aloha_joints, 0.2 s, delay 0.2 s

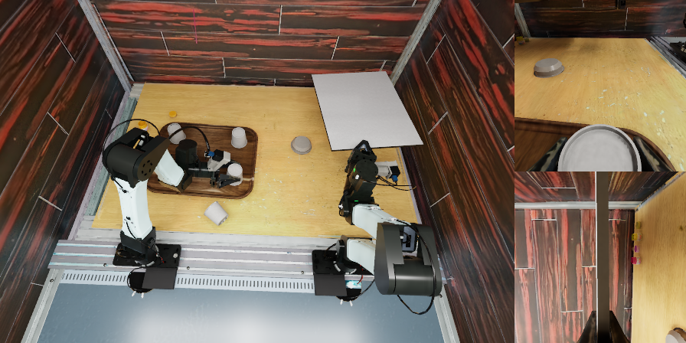R joints -1 63 9 51 19 90, 328 -359 190, 95 -32 -5, -5 0 -100, 9. L joints -20 115 32 59 64 23, 284 46 65, 7 -98 -19, -100 -7 -1, 55. Camera -190 -31 886, 50 1 -86, 3 -100 1
[-0.341, 2.013, 0.556, 1.023, 1.122, 0.409, 0.61, -0.010, 1.102, 0.164, 0.892, 0.327, 1.570, 0.10]

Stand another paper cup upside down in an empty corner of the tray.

[-0.335, 2.031, 0.550, 0.999, 1.118, 0.424, 0.97, -0.010, 1.102, 0.164, 0.892, 0.327, 1.570, 0.00]
